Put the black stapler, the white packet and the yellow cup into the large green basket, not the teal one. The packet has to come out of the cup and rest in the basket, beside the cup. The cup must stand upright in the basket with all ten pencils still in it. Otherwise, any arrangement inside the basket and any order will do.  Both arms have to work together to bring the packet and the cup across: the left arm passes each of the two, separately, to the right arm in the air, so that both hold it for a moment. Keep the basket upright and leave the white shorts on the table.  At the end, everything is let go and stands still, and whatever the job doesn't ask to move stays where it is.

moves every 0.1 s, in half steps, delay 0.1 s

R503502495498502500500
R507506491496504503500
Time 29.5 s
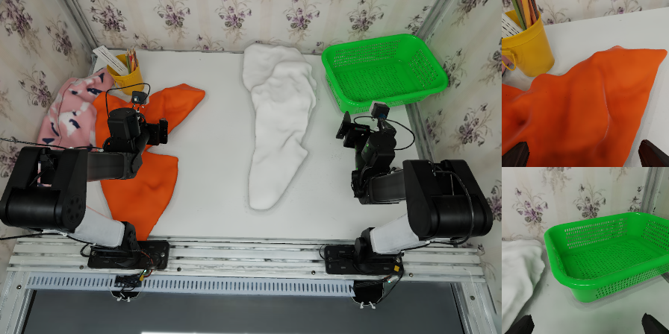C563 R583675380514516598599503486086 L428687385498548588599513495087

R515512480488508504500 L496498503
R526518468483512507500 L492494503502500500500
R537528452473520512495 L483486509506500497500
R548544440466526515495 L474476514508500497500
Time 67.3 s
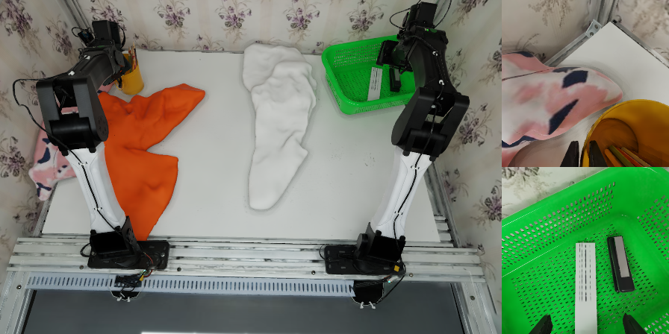C563 R613673433516580558596500473055 L389686428454573551571496570006

R498520500 L496406503520500509495
R498524500 L497396505524500511495
R496524501 L497388505526498512495
R496520501 L497392505526498512495
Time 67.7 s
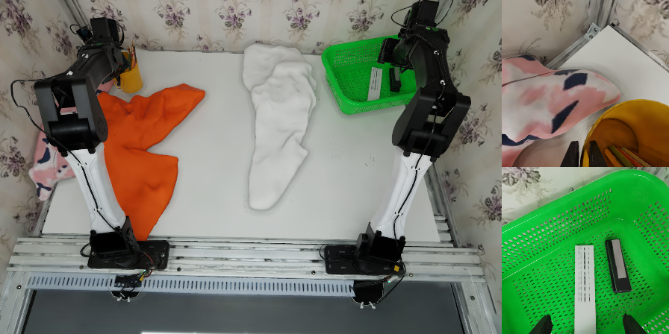C563 R613673433516580558596500473055 L389681429453570553572495570006

R498516502 L496406503524498511495
R500512502 L496416499522498511495
R502512502 L496422499522496511495
R502512500 L496418501522496511495
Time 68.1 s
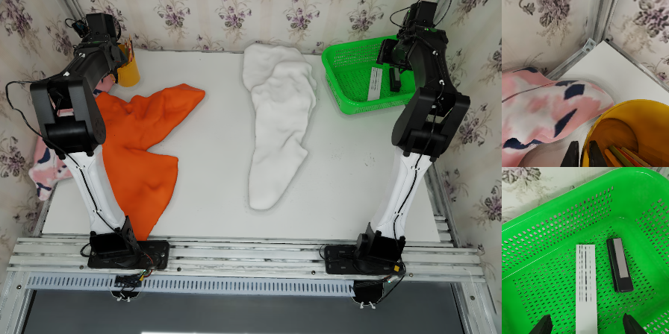C563 R613674433516580558596500473055 L388677429452567556572493569006

R500512500 L494412501524496511495
R502512500 L494410501524496511495
R502512500 L496416501522496509495
R500510500 L496422501520496509495
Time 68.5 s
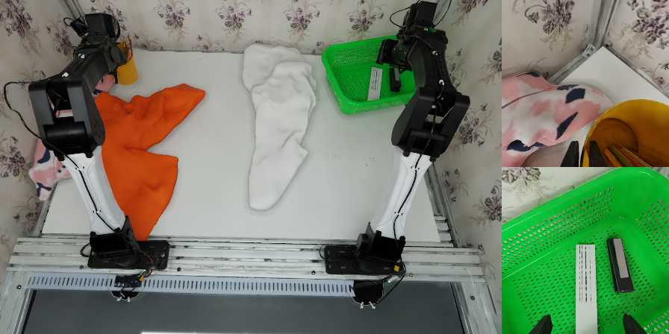C563 R613674433516580558596500473055 L388675429450564558571492569006

R500504500 L498430498517498508495
L498432498515498508495
L500432498515498506495
L500430498517498506495
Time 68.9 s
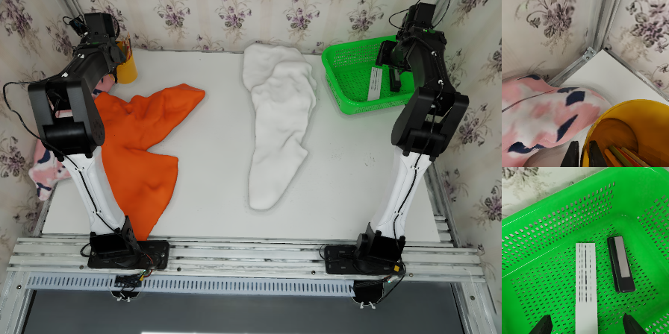C563 R613675433516580557596500473055 L387673429450563559571492569006

L500436498515498506495
L500454500511498504495
L503480504507498503495
L505506503
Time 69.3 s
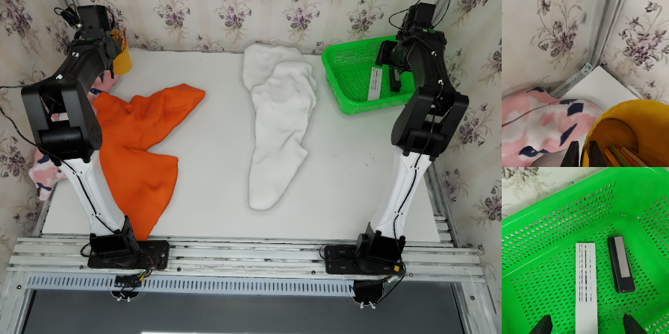C563 R613675433516580557596500473055 L387664429447557563571489570006

L505514503
L502514502
L500514500
L500514500
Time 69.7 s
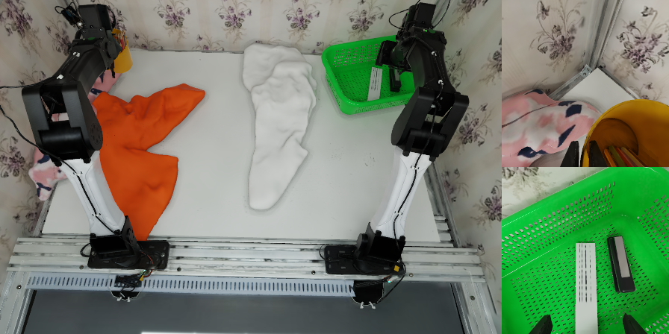C563 R613675433516580557596500473055 L387664429447557563571489570006

L500514500
L500514500
L500514500
L500512500
L500512500
L500510502
L498508502
L500504502
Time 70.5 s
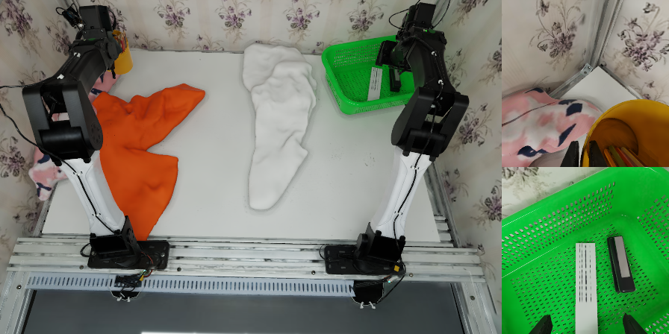C563 R613675433516580557596500473055 L387666429447558562571490570006

hold
L500496500
L500496500
R497496496500498500500 L504494497500504500495
R495496493500496500500 L507492495500506500495
R483492480500490500500 L521488489500514500495
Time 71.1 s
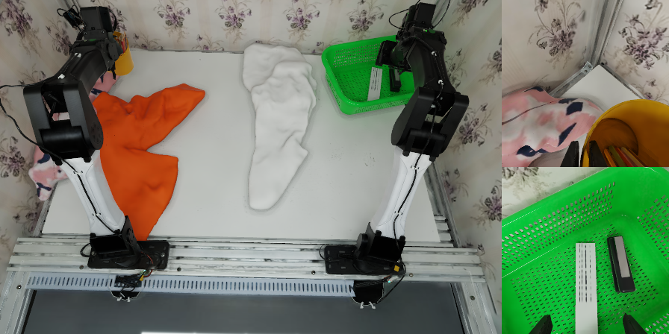C563 R613675433516580557596500473055 L387667429447558562571490570006

R473486470498484500500 L532482481502522500495
R459466457502476500500 L549464473504534499495
R449438455508470499500 L564438468508544499495
R438426448512462498495 L575420471514550500495
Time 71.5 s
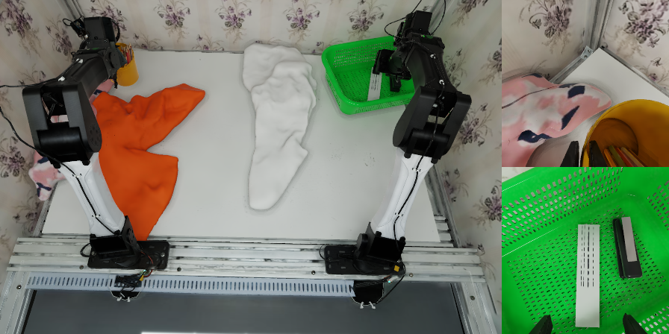C563 R609679426511584553598500478055 L392672424455563563578493562006

R430426450512458498495 L581422472516554500495
R442444464512464498500 L566438482514544500495
R440452460508464499500 L566454480510546499495
R436460453506462499500 L569460476508548499495
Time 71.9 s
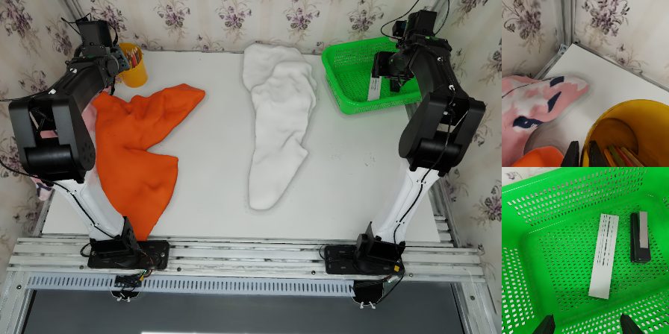C563 R601671419503583556600501493051 L401665419469560574589490545006

R445466457504468499500 L561464475508542499495
R440458452506466499500 L567456472510544499495
R436456447506462501500 L575452471512548498495
R444466450504468501500 L565456474510542499495
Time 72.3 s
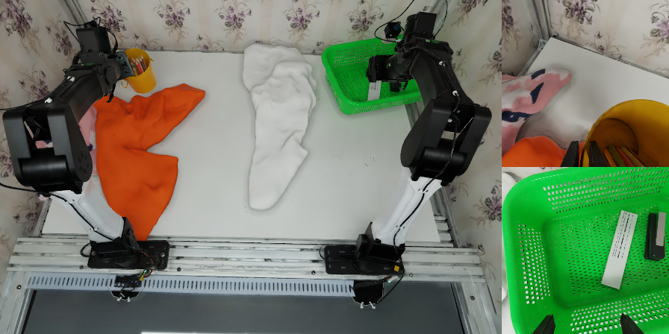C563 R594668412495583556600501507051 L408665414483561577595490529006

R439464444502464502493 L571458471510546499495
R435464441502462502493 L574462469510550499495
R441474444500466500500 L566470468508542499495
R436472439500464502500 L572468465508546499495
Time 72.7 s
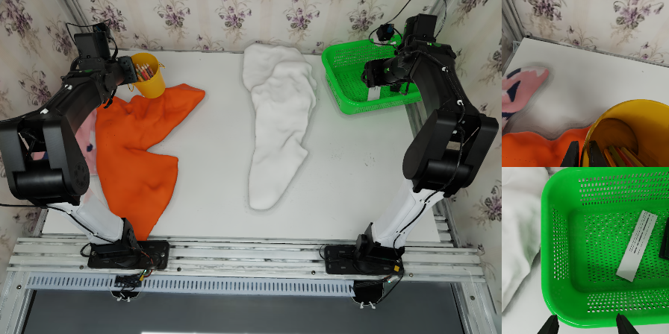C563 R587664405487582555598501521045 L416663410498561579599489511006

R434470435500462502500 L577466462508550499495
R443478442500468502500 L568470466508544499495
R438474436500466502500 L573472459506546497495
R433474431500462502500 L578478452504550497495
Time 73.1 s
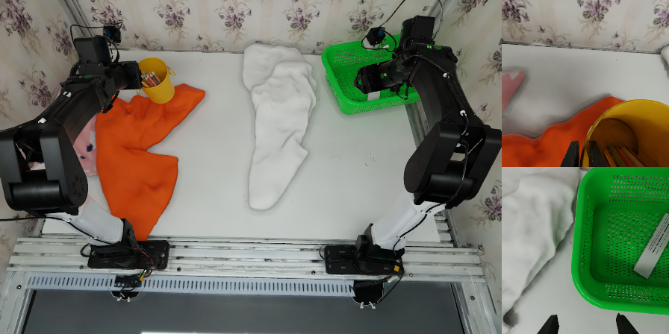C563 R580660398480582553594501534045 L424661406512559580599489493006

R443480440498468502500 L568482456502544498495
R438478434498466502494 L574482451502548498495
R435478431498464502494 L579482448501550496495
R442484436498468502500 L570486451501544496495
